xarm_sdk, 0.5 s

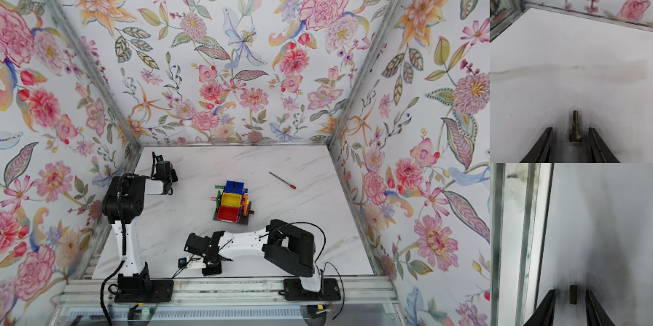R 82 79 20, -4 25 -97, 99 17 0, 31. L 539 352 13, 74 31 -59, 37 -93 -2, 37. Camera -120 -61 901, 64 0 -77, -1 -100 0
right.set_servo_cartesian([82.0, 79.2, 20.3, 180.0, -14.9, 99.5])
right.set_gripper_position(285)
left.set_servo_cartesian([538.7, 352.3, 13.2, -178.4, -53.5, 20.7])
left.set_gripper_position(337)

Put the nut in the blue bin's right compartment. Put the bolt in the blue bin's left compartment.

right.set_servo_cartesian([83.2, 82.6, 15.4, 180.1, -15.0, 98.4])
left.set_servo_cartesian([542.3, 349.9, 13.0, -179.5, -53.7, 20.5])
left.set_gripper_position(343)
